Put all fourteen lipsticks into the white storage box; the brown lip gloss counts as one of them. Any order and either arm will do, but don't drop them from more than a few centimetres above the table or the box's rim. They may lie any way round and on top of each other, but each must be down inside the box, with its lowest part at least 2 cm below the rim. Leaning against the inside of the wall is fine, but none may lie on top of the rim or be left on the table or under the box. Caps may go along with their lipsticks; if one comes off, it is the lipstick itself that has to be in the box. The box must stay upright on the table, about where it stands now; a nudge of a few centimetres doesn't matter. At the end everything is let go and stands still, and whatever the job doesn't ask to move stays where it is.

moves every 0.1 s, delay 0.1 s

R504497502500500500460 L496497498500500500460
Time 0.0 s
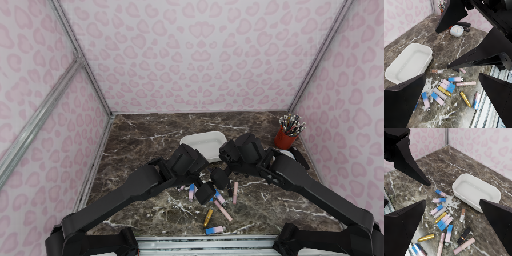C550 R521652336443565550565499576087 L512654325562567540555499416085

R509494504500500500460 L491494496500500500460
R511491505500500500461 L489491495500500500461
R511490504500500500483 L489490496500500500482
R511491504 L489490496
R511491505 L489491495
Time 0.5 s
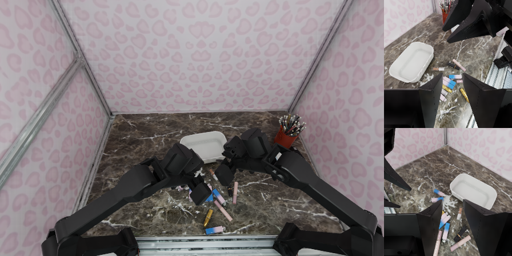C550 R525649337443566549565500576033 L508651324562568540555499417032

R507494503 L494495497
R502497501 L498497499
hold
hold
hold
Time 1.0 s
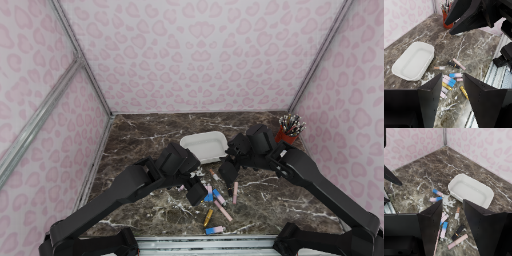C550 R527647338443566549565500576032 L505649323562568540555499417032

L498502505501499501500
L490511516501497505500
L477524532501493511500
L464535543500491516500
L450543549498489520500
L438547548495489522500
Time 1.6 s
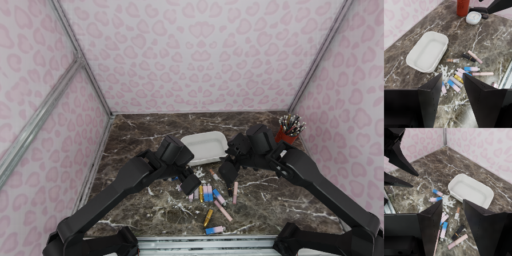C550 R527647338443566549565500576032 L492662338543578546563511423032

L428549541492489522500
L422548531489490520500
L422545520488491517500
L427541509487493514500
L438534501488494510500
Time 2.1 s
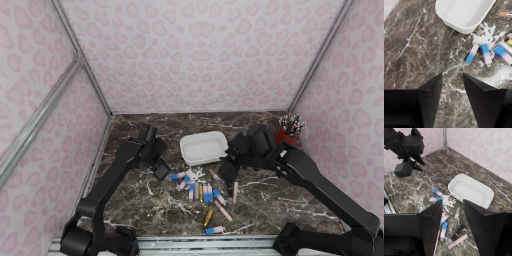C550 R527647338443566549565500576032 L454684353508594534571519432032

L453524497490495507500
L472515496493498504500
L489506498497499501500
L497502499
hold
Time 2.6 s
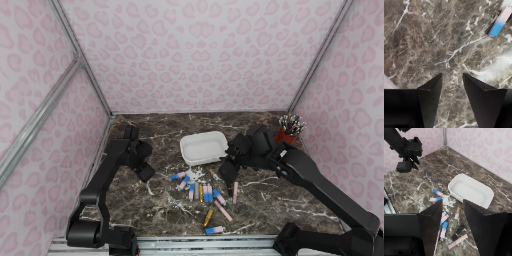C550 R527647338443566549565500576032 L441691351501597524572517433032

hold
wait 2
R496507497499498498500
R485531487496491490500
R472560471492482481500
R469585454489474473500
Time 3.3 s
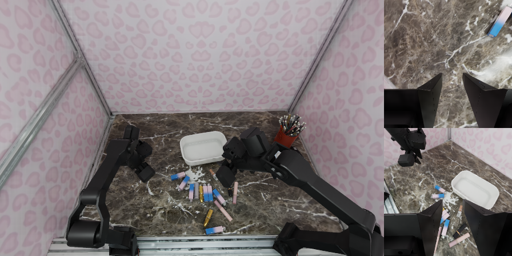C550 R522658333446575539555496583032 L441691351501597524572517433032

R476597438488469467500
R490598428489466464500
R505590426491465465500
R518573435494468469500
R523554450496474475500
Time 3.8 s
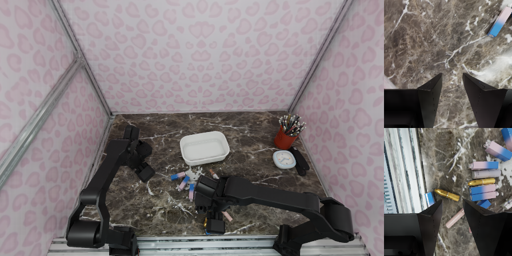C550 R519703299487599502498498600032 L441691351501597524572517433032

R518531471498484484500
R508513489499493494500
R502502498
hold
hold
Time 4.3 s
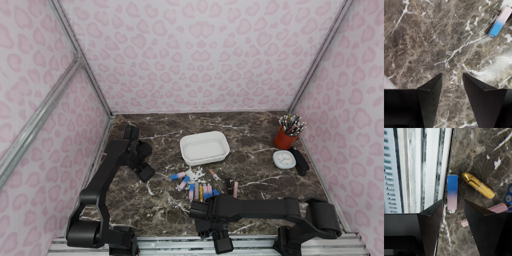C550 R524711292500600499483501599032 L441691351501597524572517433032

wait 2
R499506500
R499512499
R499514499
R498513500
R499513500
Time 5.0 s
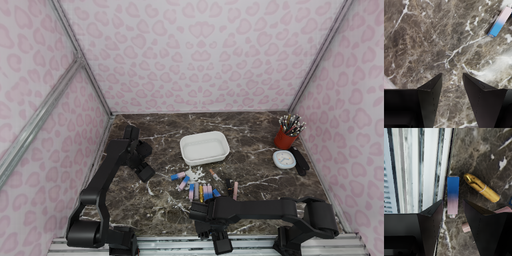C550 R523715292500600499483501599032 L441691351501597524572517433032

R499509500
R500508500
R499509500
R500509500
R500505500500500500468
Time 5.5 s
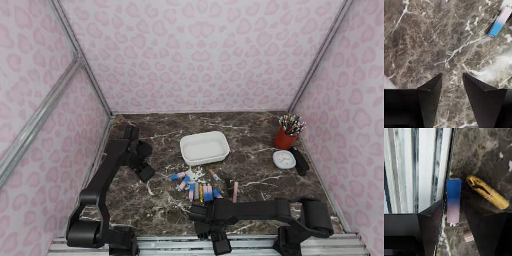C550 R523720292500600499483501599032 L441691351501597525572517433032

R500502500500500500468
R500496500500500500483
R501489499500500500486
R500485500500500500486
R500485500500500500486
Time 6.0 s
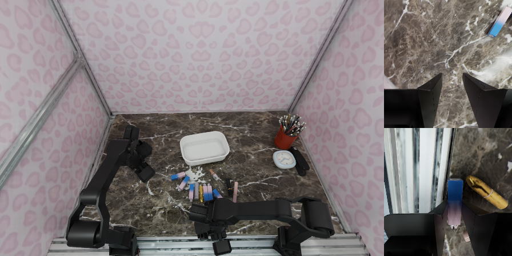C550 R523717292501600499483501599015 L441691351501597525572517433032

R500485500
R499485500
R499491500
R500497500
hold
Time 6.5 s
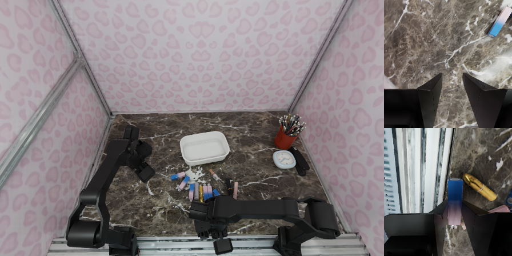C550 R523712292500600499483501599015 L441691351501597525572517433032

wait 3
R497499504500503500490
R490496515501509503490
R482493531501516506490
R477490548502524508490
R476487565503531510490
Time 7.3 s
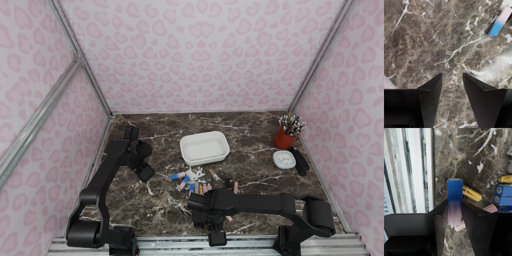C550 R517710303494600502503498600015 L441691351501597525572517433032

R481485580503536512490
R489482592504539513490
R499480600505540514490
R512480605505541514490
R525480604506540514490
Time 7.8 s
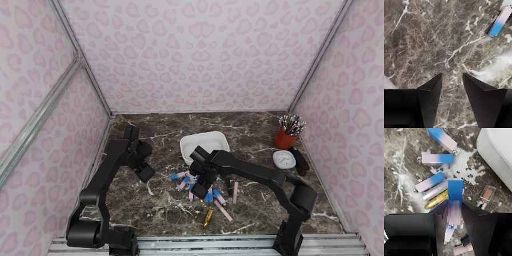C550 R514702349479596520565499576015 L441691351501597525572517433032

R535480596506537512490
R541482584506533511490
R541485569505527509490
R535489551504520507490
R521493529503512504490
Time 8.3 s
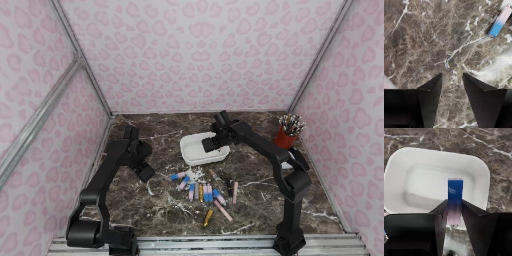C550 R533694388479589540594507533015 L441691351501597525572517433032

R508497511501505502490
R501500502
hold
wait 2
R499506500
R500512501
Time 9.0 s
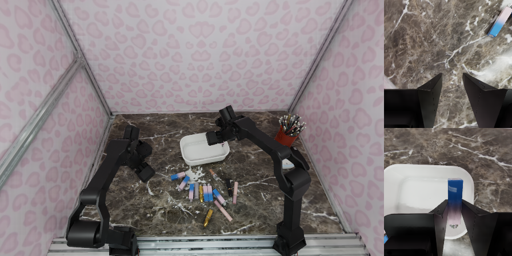C550 R535694391480588542595508529015 L441691351501597525572517433032

R500516501
R500516500
R500515500
R500515500
R500515500
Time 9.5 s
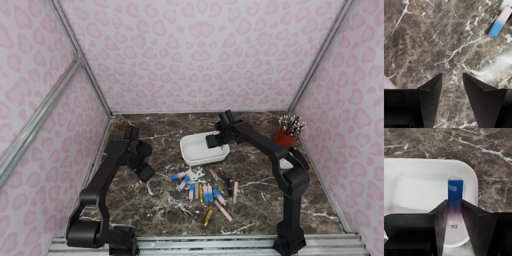C550 R535701391480589542595508529015 L441691351501597525572517433032

R500514500
R500509500
R500505500500500500517
R500502500500500500517
R500495500500500500516
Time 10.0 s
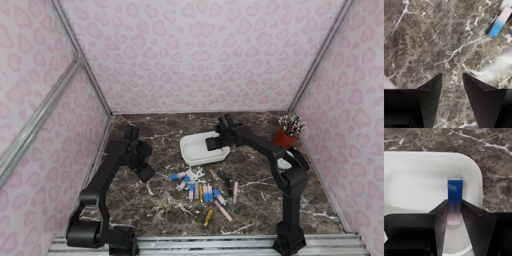C550 R535705391480588542595508529034 L441691351501597525572517433032

R500488500
R500486500
R500485500500500500523
R500486499500500500523
R501486499500500500512
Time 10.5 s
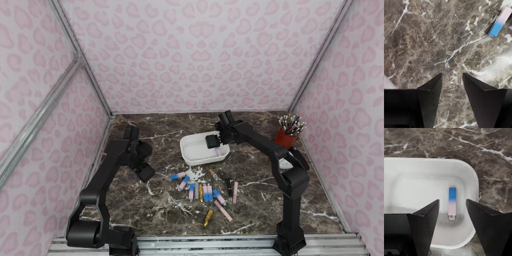C550 R535699391480589542595508529058 L441691351501597525572517433032

R500485499
R500491500
R500497500
hold
hold
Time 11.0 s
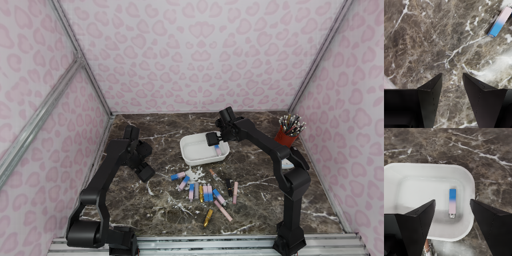C550 R535695391480588542595508529056 L441691351501597525572517433032

R495504490498499499500
R484512464493495497500
R474521429487489494500
R474528400482485491500
R485531385481483488500
R499529384482483486500
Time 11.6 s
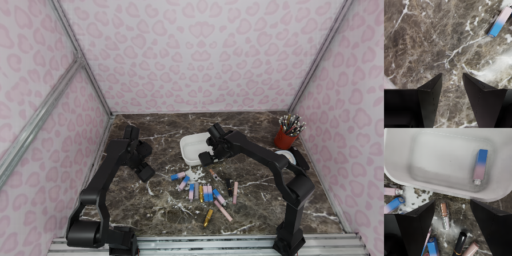C550 R526705355485597518589506545056 L441691351501597525572517433032

R512525395485485486500
R519519418488488487500
R516511450493492491500
R508503481497497497500
R502500497
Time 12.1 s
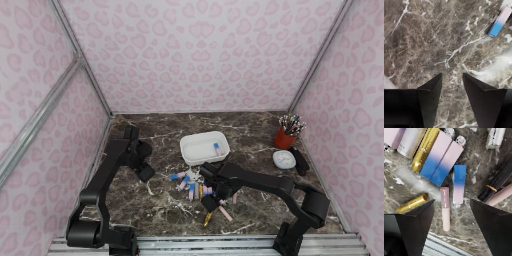C550 R531712320501600499580500560056 L441691351501597525572517433032

hold
hold
hold
R500506499
R499512499
R500515500
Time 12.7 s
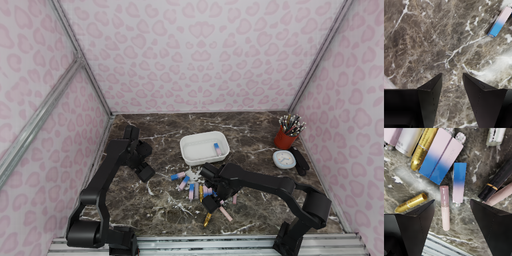C550 R531714320500600499580500559056 L441691351501597525572517433032

R500514500
R500509500
R500508500
R500509500
R500509499
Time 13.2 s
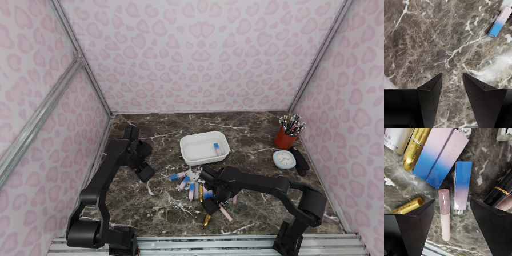C550 R531719320500600499580500559056 L441691351501597525572517433032

R500505500500500500460
R500503500500500500460
R500495500500500500460
R501489499500500499470
R501486500500500500470
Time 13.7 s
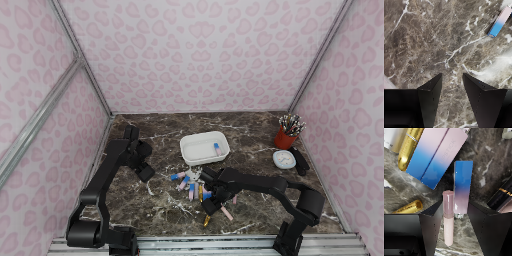C550 R531719320500600499580501559031 L441691351501597525572517433032

R500486500500500500470
R500486501
R500485500
R500491499
R499496501
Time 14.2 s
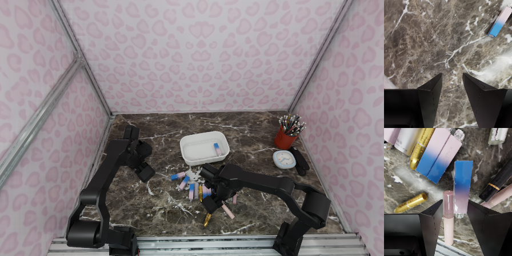C550 R531712320500600499580500559030 L441691351501597525572517433032

hold
hold
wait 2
R497498504501502501490
R489495516502508503490
R481490533504516506490
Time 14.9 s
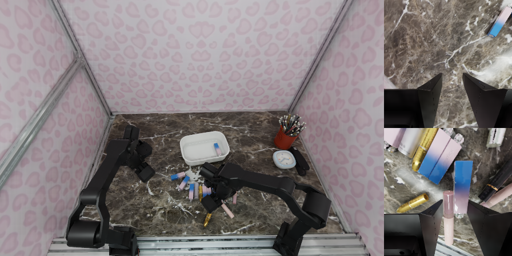C550 R529711322499600500583501556030 L441691351501597525572517433032

R473485550506523509490
R470482563507528512490
R471480573507531514490
R475478580508533515490
R482477582507533515490
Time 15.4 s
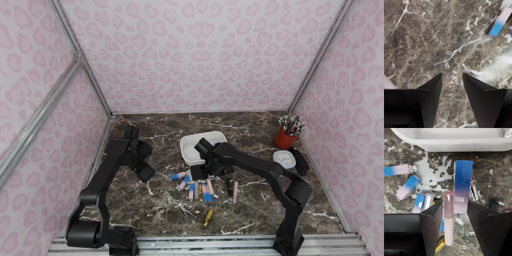C550 R517704350485598515598513518030 L441691351501597525572517433032

R489478580507532516490
R496479574506529515490
R501482563506524513490
R503487546504518510490
R502492527502510506490
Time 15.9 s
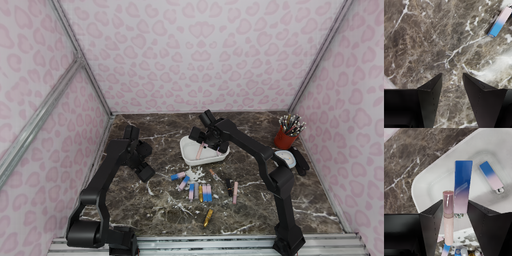C550 R514695388474589537588538470030 L441691351501597525572517433032

R500497511501504503490
R499499502
hold
hold
hold
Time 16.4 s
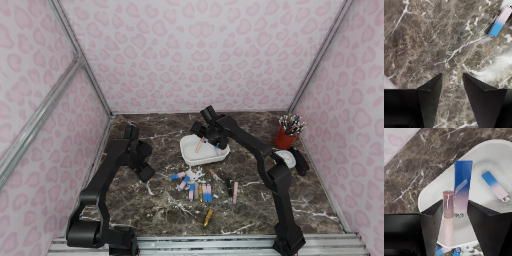C550 R515694391474589539586540467030 L441691351501597525572517433032

R500505500
R500511500
R500515500
R500515500
R499515500
R499515500
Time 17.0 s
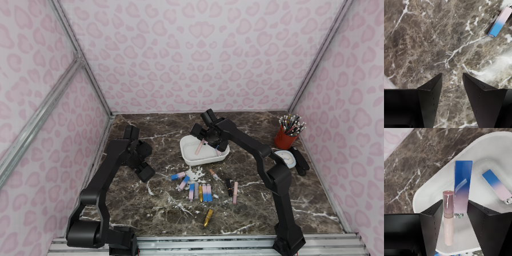C550 R515699391474588539586540467030 L441691351501597525572517433032

R499516500
R500516500
R500511500499500500521
R499504499500500500521
R500495500500500500520
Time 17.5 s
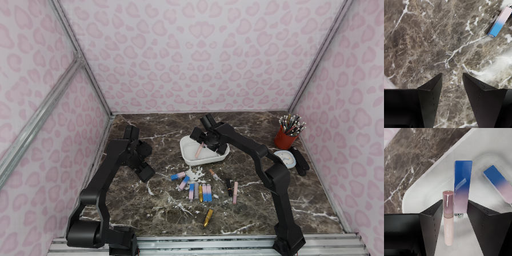C550 R514706391474588538586540467049 L441691351501597525572517433032

R501489500
R500485499
R500485499
R500486500
R500486500
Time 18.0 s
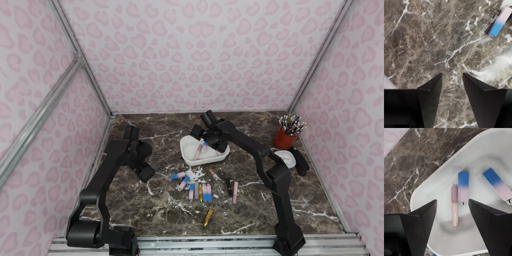C550 R514700391474588538586540467051 L441691351501597525572517433032

R500486499
R500485499
R500486500
R501486500
R500485499
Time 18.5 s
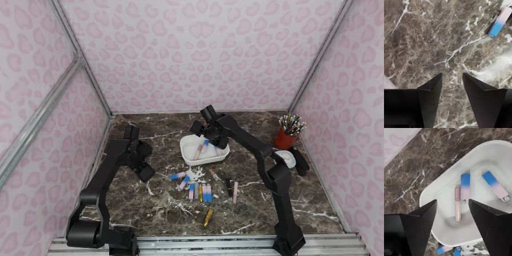C550 R514692391474588539586540467051 L441691351501597525572517433032

R500486500
R500492500
hold
R500502499
R500502499
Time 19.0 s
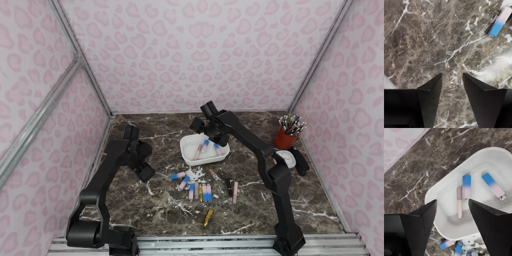C550 R514688391474588539586540467051 L441691351501597525572517433032

hold
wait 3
R493507488497498498500
R476525456491491493500
R462543416483484487500
R462553386479479482500
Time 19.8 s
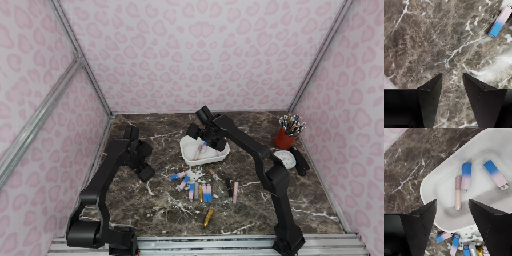C550 R506697375478594525592529473051 L441691351501597525572517433032

R476549380480478479500
R493538396484481481500
R501522432490488487500
R503509473496495494500
R501501495
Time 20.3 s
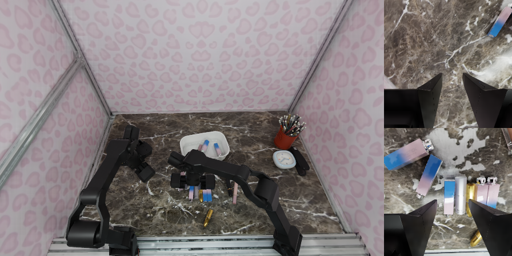C550 R500712332500600499600500496051 L441691351501597525572517433032

hold
hold
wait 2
R499502495500502500500
R499504490500504500500
R499507491500504501500
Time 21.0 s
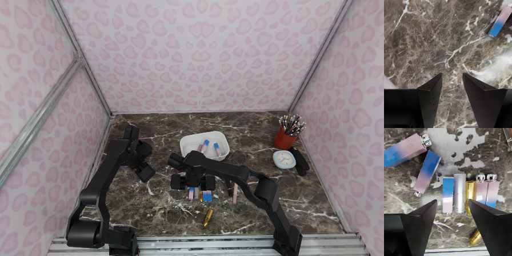C550 R500713331500600499600500493051 L441691351501597525572517433032

R499510494
R499513498
R499513500
R500514500
R500514500
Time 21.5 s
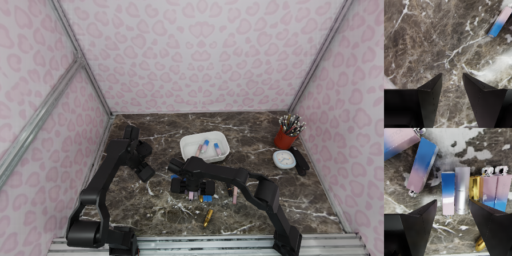C550 R500718330499600499600501492051 L441691351501597525572517433032

R500509500500501499460
R500504500500501499460
R500496500500500500463
R500490500500500500466
R501487500500500500466
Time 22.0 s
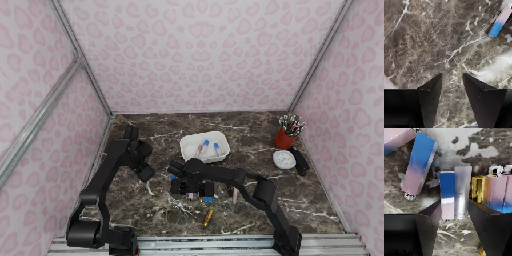C550 R500719329500600499600500491035 L441691351501597525572517433032

R500485500500500500466
R500485500
R500485500
R499485500
R499485500
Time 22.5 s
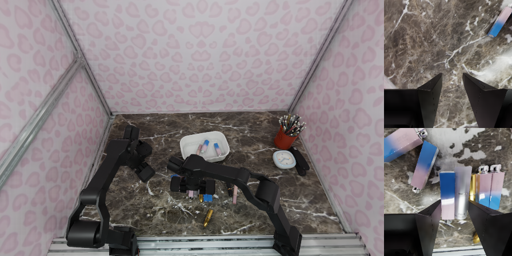C550 R500712329500600499600500491035 L441691351501597525572517433032

R500485501
R500484501
R500484500
R500485500
R500491500
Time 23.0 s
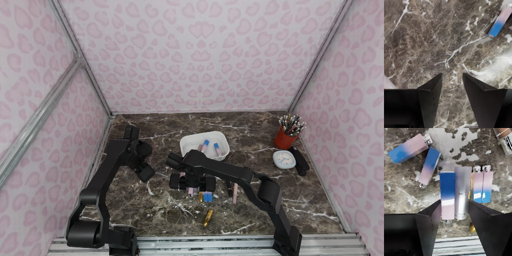C550 R500704329500600499600500491035 L441691351501597525572517433032

R500497500
hold
hold
R500500508501500501490
R504498529503502504490
R511496556505505507490
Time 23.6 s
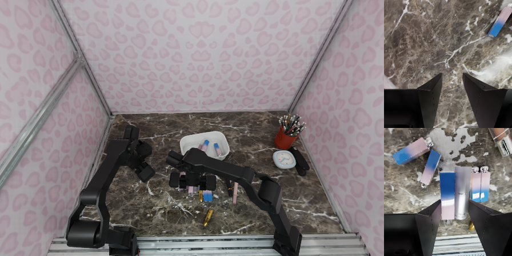C550 R501703333498600500599502490035 L441691351501597525572517433032

R521494578508506509490
R532492589511507510490
R542490590513507508490
R547489581513507506490
R543490564511505504490
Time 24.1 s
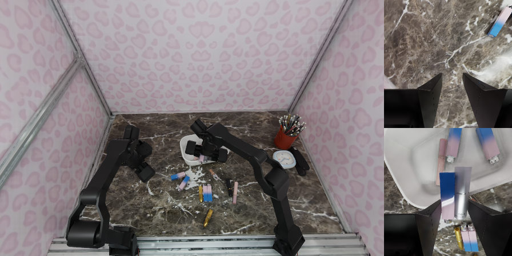C550 R518700375485597519596519480035 L441691351501597525572517433032

R529493540507503502490
R512497515503501501490
R502499502
R500500500
hold
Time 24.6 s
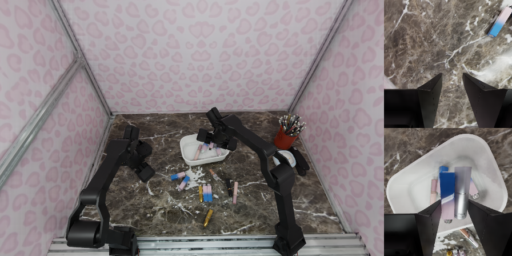C550 R525698384484595526595522479035 L441691351501597525572517433032

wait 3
R499506500
R500513500
R500515500
R500514500
R499514500
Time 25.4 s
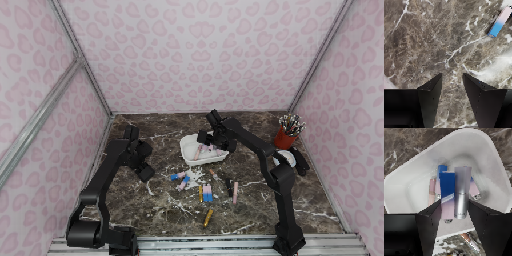C550 R525703384484595526595522479035 L441691351501597525572517433032

R500516500
R500516500
R500509500500500500533
R500505500500500499533
R500495500500500500531
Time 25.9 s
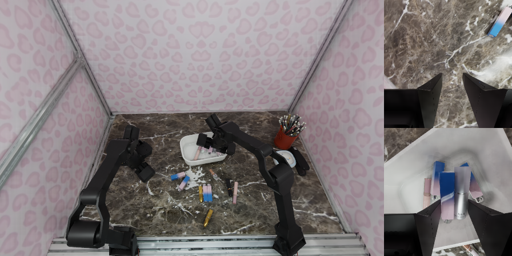C550 R525708384484595526595522479057 L441691351501597525572517433032

R500488500500500500510
R500487499
R500486500
R500486500
R501486500
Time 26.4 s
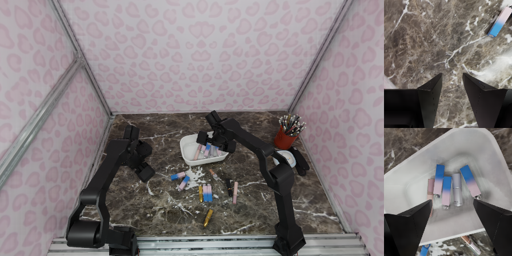C550 R525702385484595526595522479067 L441691351501597525572517433032

R500486499
R500486500
R500486500
R500492500
R500498499
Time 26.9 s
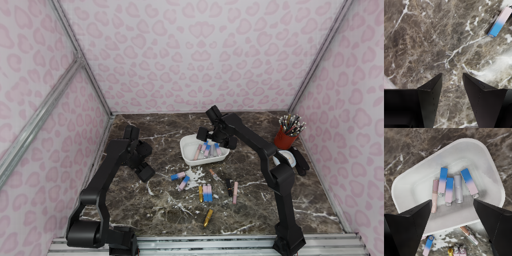C550 R525695385484595526595522479067 L441691351501597525572517433032

hold
hold
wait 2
R495505489498499499500
R480515460493494497500
R470528425488489493500
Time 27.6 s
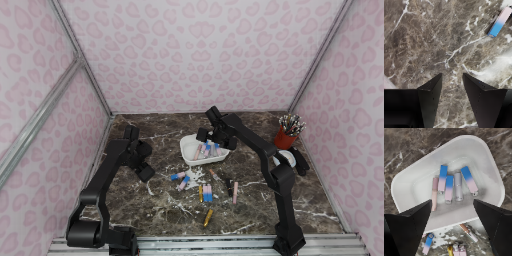C550 R524697381484596524596521480067 L441691351501597525572517433032

R471537400485486490500
R483537394486486488500
R496530408488487489500
R503518441493492492500
R503507476497497496500
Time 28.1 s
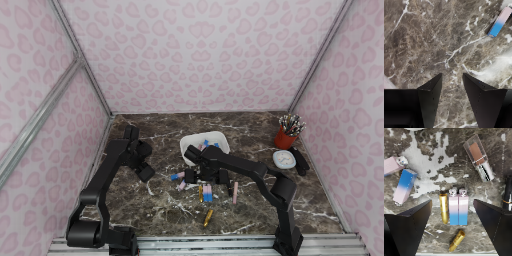C550 R514711336498600500600502500067 L441691351501597525572517433032

R501501496
hold
hold
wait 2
R500506499500499500500
R500512499500498500500
